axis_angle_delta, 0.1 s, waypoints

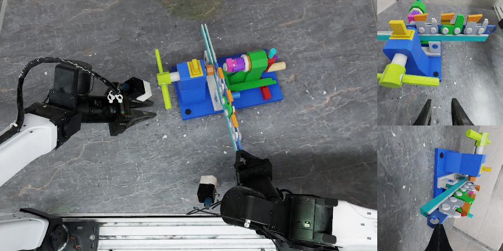R 166 -117 127, 80 20 -56, 53 18 83, 0. L 277 88 119, 19 -85 -50, -98 -22 1, 26. Camera 3 6 815, 32 -1 -95, -1 -100 1

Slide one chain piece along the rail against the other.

right position: 0.8 -0.1 1.1; rotation: 0.55 -0.64 -0.54 5.2
left position: 0.0 0.0 0.0; rotation: 0.26 -0.21 -0.94 0.6; gripper: 2.6
